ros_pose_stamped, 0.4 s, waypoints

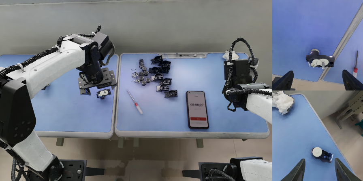R 305 -386 78, 42 -58 -69, -53 -78 34, 53. L 297 164 73, -8 0 -100, 29 -96 -2, 87. Camera 4 -7 711, 41 4 -91, 2 -100 -4
right_pose: {position: {x: 0.3049, y: -0.3857, z: 0.0785}, orientation: {x: 0.896, y: -0.209, z: 0.296, w: 0.256}}
right_gripper: {position: 0.0526}
left_pose: {position: {x: 0.2968, y: 0.1641, z: 0.0733}, orientation: {x: -0.988, y: -0.147, z: 0.040, w: 0.003}}
left_gripper: {position: 0.0865}

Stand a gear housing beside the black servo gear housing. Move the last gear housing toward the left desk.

right_pose: {position: {x: 0.3177, y: -0.3989, z: 0.0540}, orientation: {x: 0.887, y: -0.220, z: 0.309, w: 0.262}}
right_gripper: {position: 0.0520}
left_pose: {position: {x: 0.3003, y: 0.1579, z: 0.0397}, orientation: {x: -0.988, y: -0.150, z: 0.037, w: -0.006}}
left_gripper: {position: 0.0862}
